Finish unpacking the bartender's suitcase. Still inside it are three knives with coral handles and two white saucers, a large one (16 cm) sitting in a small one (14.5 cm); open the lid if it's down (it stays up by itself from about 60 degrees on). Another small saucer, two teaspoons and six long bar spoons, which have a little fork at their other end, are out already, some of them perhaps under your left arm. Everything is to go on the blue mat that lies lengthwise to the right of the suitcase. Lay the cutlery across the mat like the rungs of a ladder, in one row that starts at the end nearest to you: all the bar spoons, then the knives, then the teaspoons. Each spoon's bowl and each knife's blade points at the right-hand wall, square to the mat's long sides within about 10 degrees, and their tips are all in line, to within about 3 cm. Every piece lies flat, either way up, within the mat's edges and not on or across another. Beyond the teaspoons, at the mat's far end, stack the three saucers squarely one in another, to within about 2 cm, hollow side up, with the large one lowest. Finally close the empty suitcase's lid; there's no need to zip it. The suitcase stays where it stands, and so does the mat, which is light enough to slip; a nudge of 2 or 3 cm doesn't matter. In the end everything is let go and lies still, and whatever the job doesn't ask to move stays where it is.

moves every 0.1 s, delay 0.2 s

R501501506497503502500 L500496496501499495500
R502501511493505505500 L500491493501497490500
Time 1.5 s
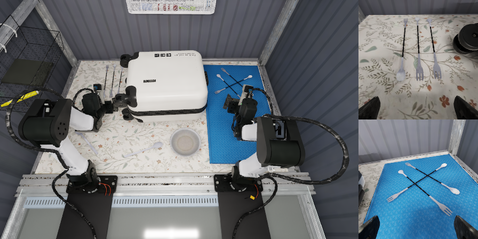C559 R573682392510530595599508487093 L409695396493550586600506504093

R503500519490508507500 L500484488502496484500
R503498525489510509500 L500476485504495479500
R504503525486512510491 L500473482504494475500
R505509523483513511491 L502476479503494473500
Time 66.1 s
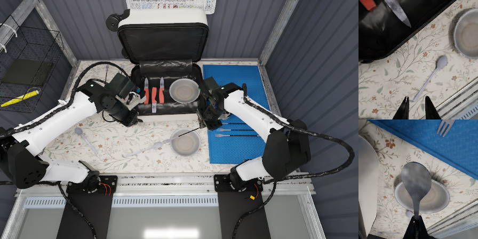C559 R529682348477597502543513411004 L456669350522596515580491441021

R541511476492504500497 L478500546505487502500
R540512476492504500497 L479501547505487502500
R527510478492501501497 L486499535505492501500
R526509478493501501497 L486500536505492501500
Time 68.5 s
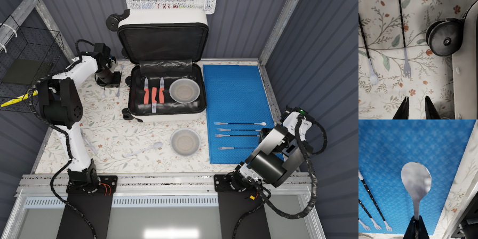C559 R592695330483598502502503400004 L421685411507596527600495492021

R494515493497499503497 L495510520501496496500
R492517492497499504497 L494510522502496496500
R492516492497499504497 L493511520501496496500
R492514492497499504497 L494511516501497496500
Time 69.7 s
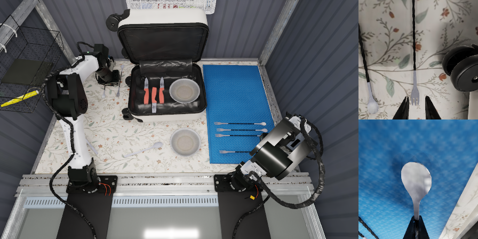C559 R594703329483599502503502400004 L417694420509596527600491499021

R491506491497500504497 L499505506
R490506491496500505497 L499505506
R490506490496500505497 L499504505
R491505492497500504497 L499501504
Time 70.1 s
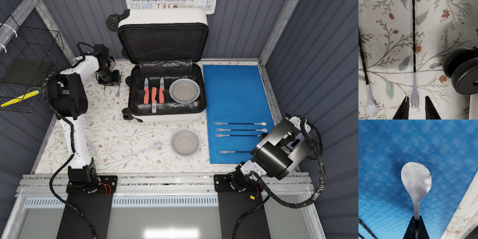C559 R595704329484599502503503400004 L417695421509596527600491500021

R493503494498500503497 L499498503
R495501496 L500497502
R497500498
R498500498
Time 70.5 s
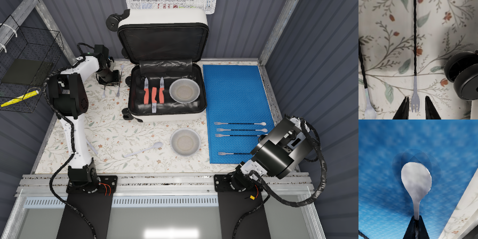C559 R593705327481598500503501400004 L417696422510596528599490501021

R498500499
hold
hold
hold
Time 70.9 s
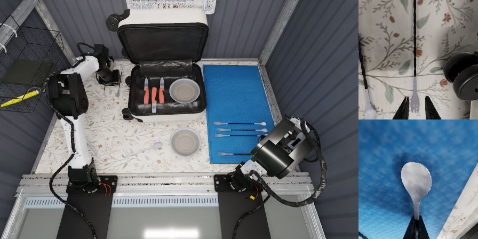C559 R592705327481598500503500400004 L417696422510595528599490501021

hold
R500499501500500500518 L500512502500500500507
R500499501500500500518 L500523505500500500507
R500493501500500500514 L500530505
R500488501 L501534502
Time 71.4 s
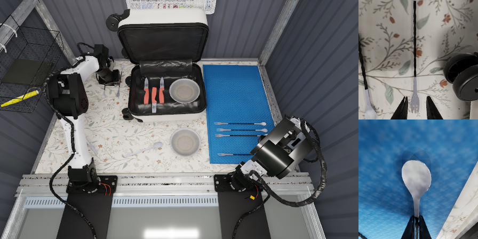C559 R592705327480598499503500400014 L417696423510595529599490501026

R501480501 L501528499
R504473504 L501520499
R497468512503496497500 L501513499
R487468519503491498500 L501510497
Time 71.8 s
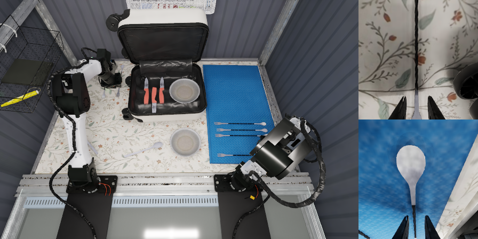C559 R591703326479598498503498400021 L417703425510595529599490501028

R476470525503486498500 L501510495
R472472527504486498500 L501511494
R474476525504489498500 L501511494
R474477526504490498505 L501511493
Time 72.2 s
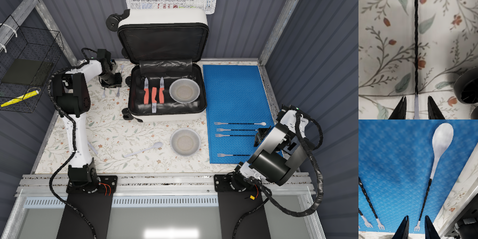C559 R587695331481598497516501401021 L417703426510595530599490501028

R473477528505490498505 L501509494
R471477531505489498500 L501506496
R480483524505494498500 L501505497
R480484524504494498500 L500504497499500500472
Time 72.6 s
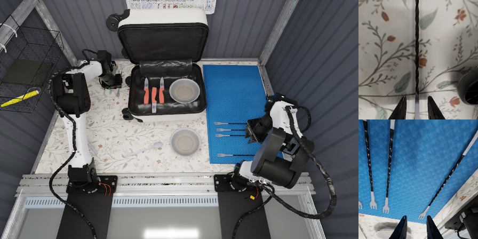C559 R577689339483599497533503406025 L417705425510595529599490501028

R477484525504493498500 L500504496498500500472
R470481531506489497500 L501504497498501500489
R477484527506492497500 L501503496498501500495
R477485526506492497509 L500503496498501500495
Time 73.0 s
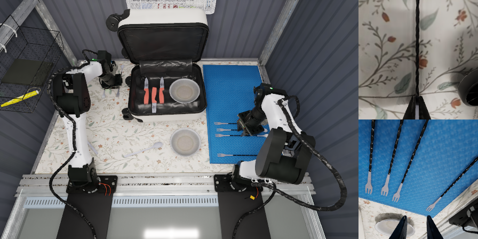C559 R569685345485599497544505410025 L417705425510595530599490501006

R476485528505492496509 L500503497498500500495
R469483533506488495505 L501503496
R477485528506492496500 L501503497
R478486527507492496505 L500503497
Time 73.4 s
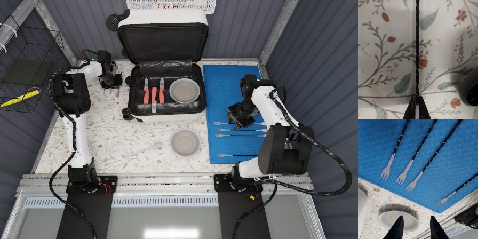C559 R559681352486599498556506417034 L417705425510595530599490501006

R476487527507491495505 L500503497
R468485532508488494500 L500503497
R474487528507491495500 L500503497
R475488528508492495500 L500498497
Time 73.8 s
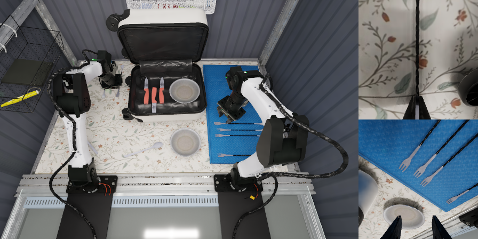C559 R550678358489599499566507425039 L417705425510595530599490501006

R474488529508491495500 L500494497
R466488532509488495500 L500489497
R473490527508491496500 L500488498
R474491527508491496500 L500481499
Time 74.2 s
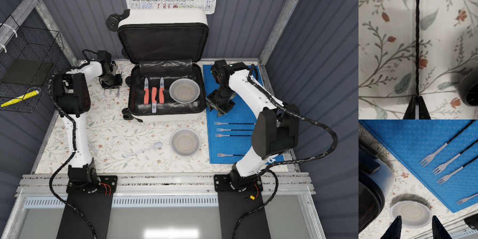C559 R540676365492600501575507435039 L417705425510595530599490501006

R471491528509490495500 L500473500
R464491533510487495500 L499466502
R470493527509489496500 L499467504503500500495
R472495526508490496500 L499470508505500500495
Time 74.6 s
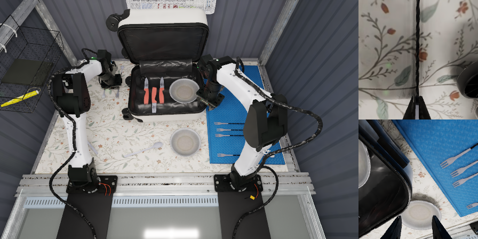C559 R530675371495600504583506444039 L417704423510596525599490501006

R470495527509489495500 L500473511507500500495
R462495532510486495500 L500474512508500500495
R469496526509489496500 L500475513508500500495
R471498525509489496500 L500475513508500500495
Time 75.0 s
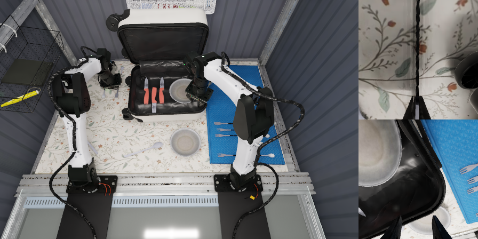C559 R520675377498600508589506454039 L417702421510597521599489502006

R470499526510489496500 L500475513508500500495
R462499530511486496500 L500475513508500500495
R468499525510488497500 L500477513509500500495
R468500524510488497500 L500479512508500500495
